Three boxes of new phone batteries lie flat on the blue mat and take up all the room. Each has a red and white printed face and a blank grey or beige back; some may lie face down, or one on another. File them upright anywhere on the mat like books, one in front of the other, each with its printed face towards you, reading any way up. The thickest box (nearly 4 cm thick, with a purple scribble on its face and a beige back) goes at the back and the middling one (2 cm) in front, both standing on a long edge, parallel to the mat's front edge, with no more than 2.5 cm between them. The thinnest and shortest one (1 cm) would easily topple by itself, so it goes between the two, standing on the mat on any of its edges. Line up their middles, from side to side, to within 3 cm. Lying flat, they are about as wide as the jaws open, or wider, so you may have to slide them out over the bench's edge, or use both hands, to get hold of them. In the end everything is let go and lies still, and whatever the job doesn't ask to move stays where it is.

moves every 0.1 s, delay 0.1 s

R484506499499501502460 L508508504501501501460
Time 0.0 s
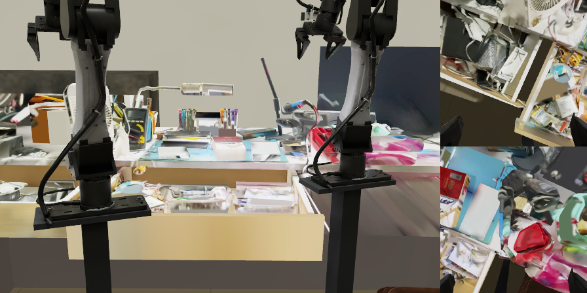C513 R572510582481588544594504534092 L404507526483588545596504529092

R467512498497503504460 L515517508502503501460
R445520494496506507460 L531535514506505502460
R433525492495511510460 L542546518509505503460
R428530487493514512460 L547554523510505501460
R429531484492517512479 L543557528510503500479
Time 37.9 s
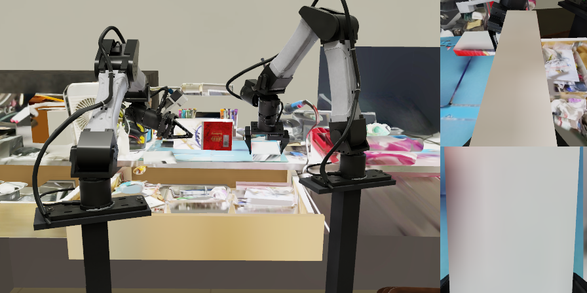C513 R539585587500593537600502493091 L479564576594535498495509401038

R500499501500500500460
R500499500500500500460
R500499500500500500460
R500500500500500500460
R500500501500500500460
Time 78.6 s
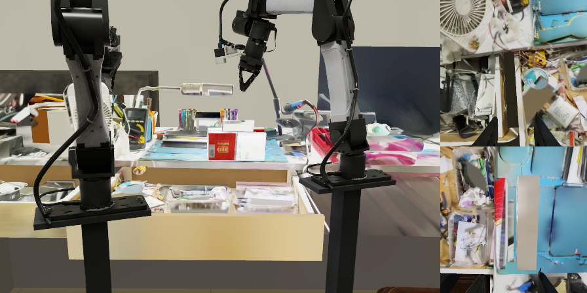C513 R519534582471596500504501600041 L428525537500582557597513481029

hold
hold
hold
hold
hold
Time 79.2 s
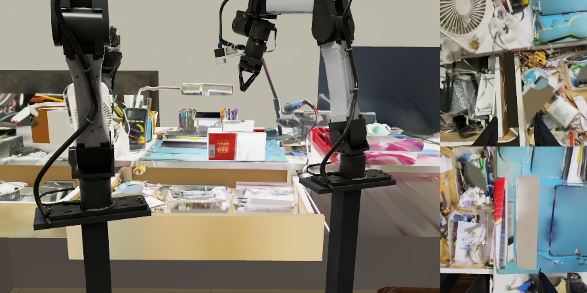C513 R519534582471596500504501600041 L428525537500582557597513481029

done
